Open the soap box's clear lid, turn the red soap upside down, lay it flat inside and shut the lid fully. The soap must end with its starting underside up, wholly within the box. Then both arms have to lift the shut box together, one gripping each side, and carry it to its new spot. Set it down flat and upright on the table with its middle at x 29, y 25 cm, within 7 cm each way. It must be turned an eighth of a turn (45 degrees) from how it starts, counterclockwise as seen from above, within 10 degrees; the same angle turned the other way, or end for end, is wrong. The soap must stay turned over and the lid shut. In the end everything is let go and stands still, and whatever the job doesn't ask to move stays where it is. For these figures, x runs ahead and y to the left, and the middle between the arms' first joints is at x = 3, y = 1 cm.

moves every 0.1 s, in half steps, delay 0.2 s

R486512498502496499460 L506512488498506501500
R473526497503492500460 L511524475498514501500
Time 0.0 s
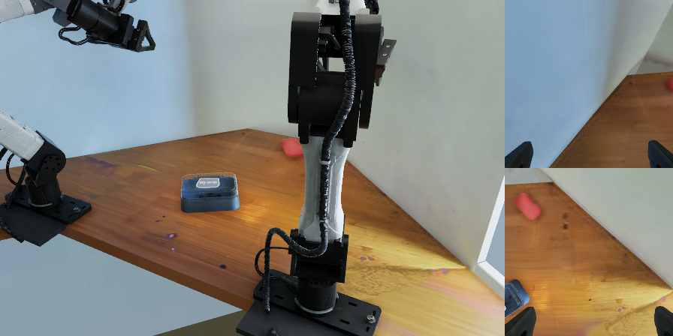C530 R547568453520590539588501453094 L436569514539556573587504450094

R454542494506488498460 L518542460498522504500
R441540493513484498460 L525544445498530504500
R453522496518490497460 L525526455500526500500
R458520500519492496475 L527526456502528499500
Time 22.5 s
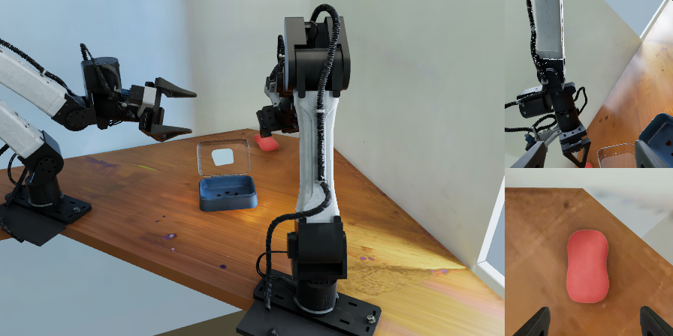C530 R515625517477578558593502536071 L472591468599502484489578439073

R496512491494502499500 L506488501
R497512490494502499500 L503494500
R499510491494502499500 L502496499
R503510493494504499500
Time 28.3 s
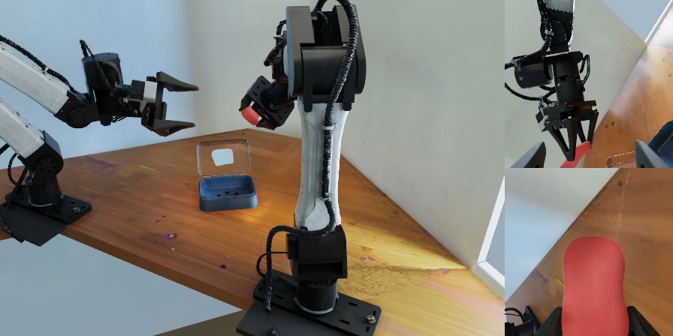C530 R498603493443561556564575483050 L473588468599499484491579440073

R453422403464510584500
R454426400460506582500
R452428399456502580500
R452430394454500577500
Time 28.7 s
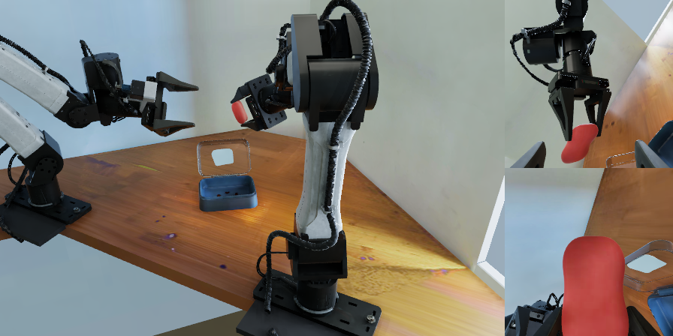C530 R493596480429547553529588462050 L473588468599499484491579440073

R456436401457496570500
R457440408459494563500
R468456434474492546500
R479470456485492528500
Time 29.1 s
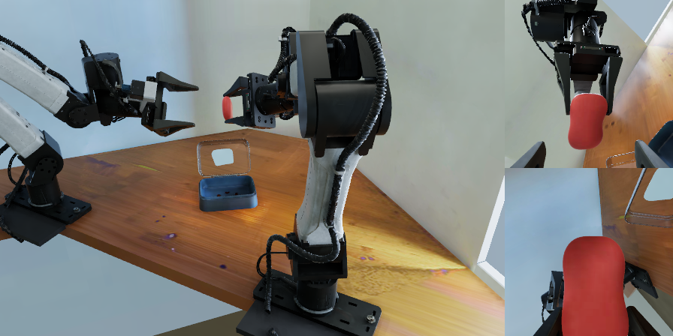C530 R487589468419533548498581441050 L473588468599499484491579440073

R489480471496492515500
R491486474503490510500
R491486474506490508500
R493486476507490507500
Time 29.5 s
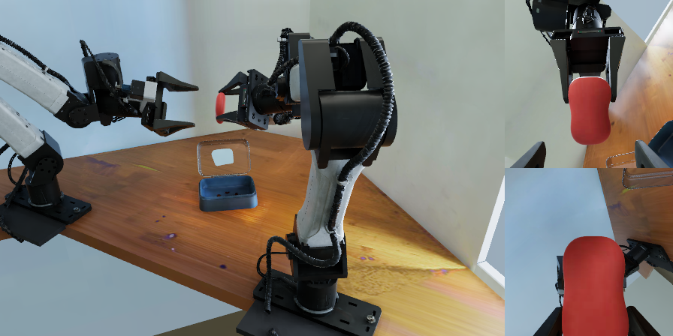C530 R486587465416529546490575435050 L473588468599499484491579440073

R495488479506492505500
R496490488505494504500
R498496494
hold
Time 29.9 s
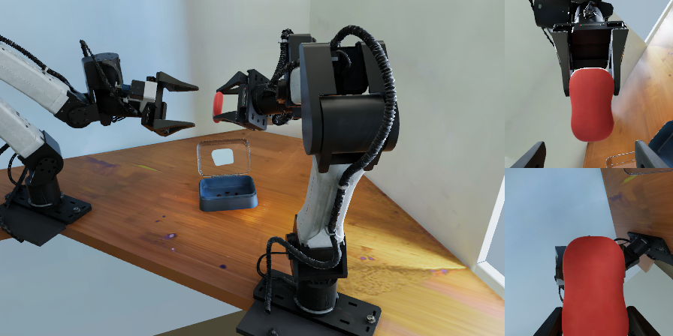C530 R485585462413525543490576436050 L473588468599499484491579440073

R503504500
R504504502
R504502502
hold
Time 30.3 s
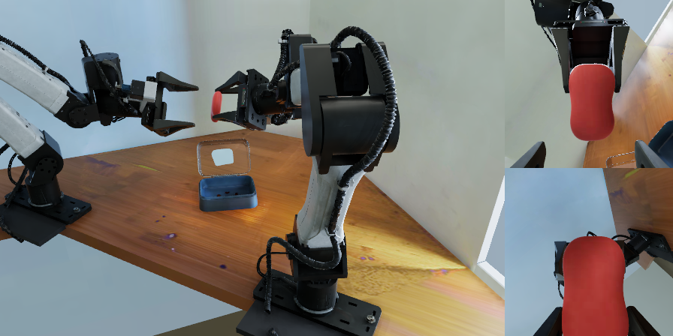C530 R484585462413525542491577436050 L473588468599499484491579440073

L521500495499502498500
L536500489500504497500
L537492490501504494500
L534478500502500489500
L530464504504498485500
L530468504502496486500
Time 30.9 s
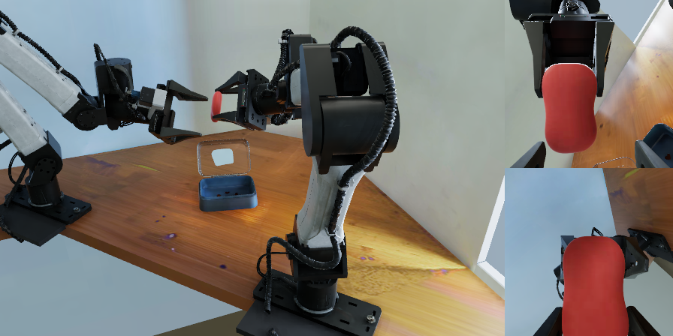C530 R484585462413525542491577436050 L478592465598503479484578439073

L520472503503496488500
L518474504502496489500
L518476504503496490500
L521478505501496492500
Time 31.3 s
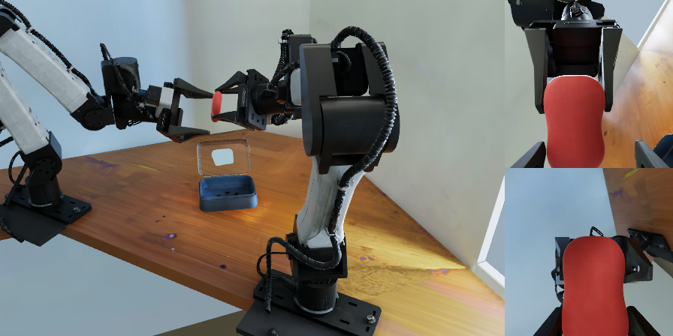C530 R484585462413525542491576436050 L482591465598501478486578439073

L521480505501494492500
L521482505501494492500
L515482507501494492500
L509480509501494492500
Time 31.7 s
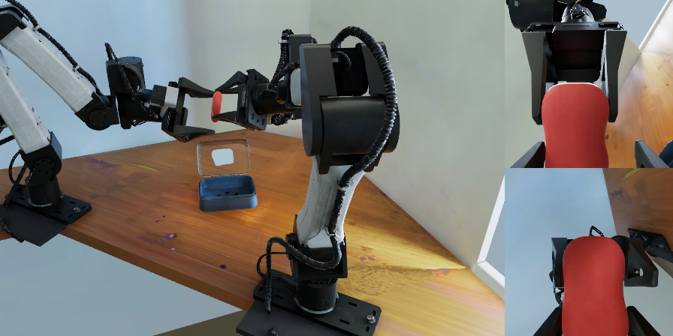C530 R484585462413525542491576436050 L485591464597501478486578439073

L504478509501494492500
L503480508501496492500
L503480508501496492495
L503480508501496492495
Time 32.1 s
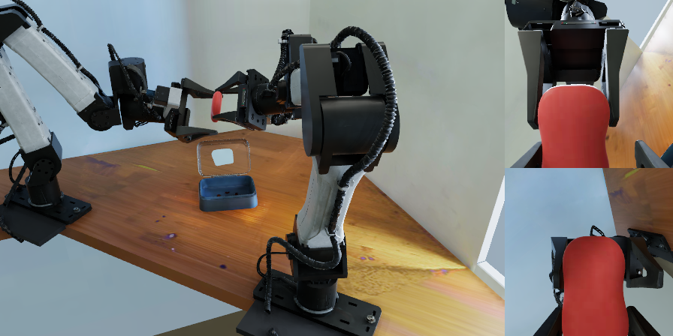C530 R484585462413525542491576436050 L486591464598500478486578439073

L503484508501496494491
L502490506500498497491
L501496504502498499491
L500498503500498500491
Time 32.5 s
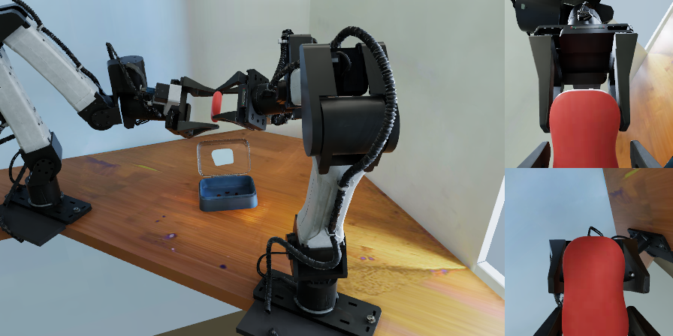C530 R484585462413525542491576436050 L486589465598498480489579440061

L498500501500500500491
L500500500500500500491
L500500500500500500491
L500500500500500500491
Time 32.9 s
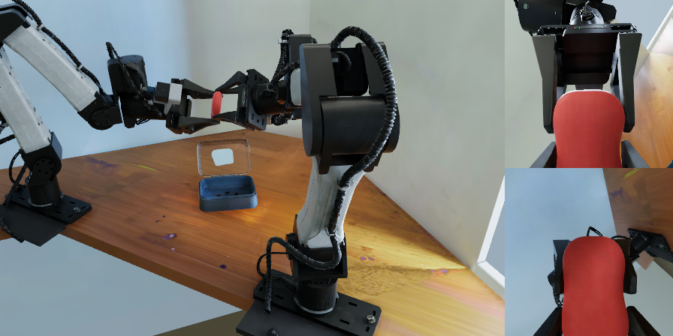C530 R484585462413524542491577436050 L486588465598497480490579440050

L500500500500500500495
L500500500500500500495
L500500500500500500495
L500500500500500500506
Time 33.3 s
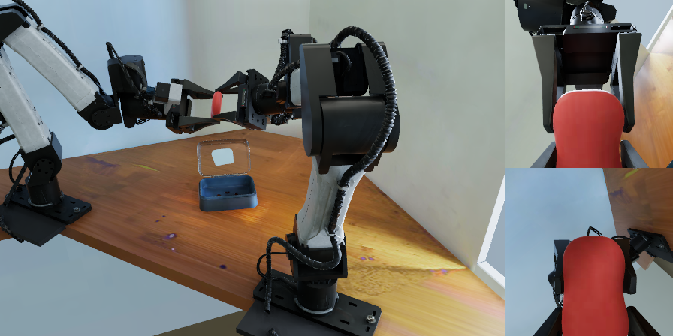C530 R484585462413524542491577436050 L486588465598497480490579440050

hold
hold
R500500500499502498527
R500500500499500498527
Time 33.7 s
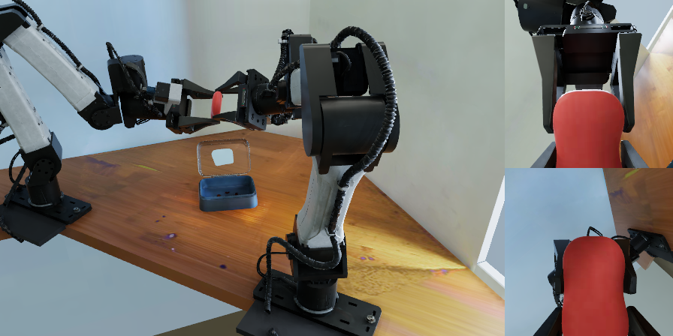C530 R484585462413524542491577436050 L486588465598497480490579440050

R500500500499502498515
hold
R500496503
R502496503
